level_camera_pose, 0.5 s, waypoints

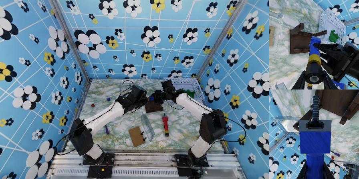R 120 719 502, -65 69 31, 18 54 -82, 26. L 71 664 450, 50 67 55, 76 -64 10, 28. Camera 896, 0 77 64, 100 0 0
R530680375435569531518554418026 L518666363550567555576436510028

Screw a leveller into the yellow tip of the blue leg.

R529680375434569530519554418000 L518667363549567556569509429000
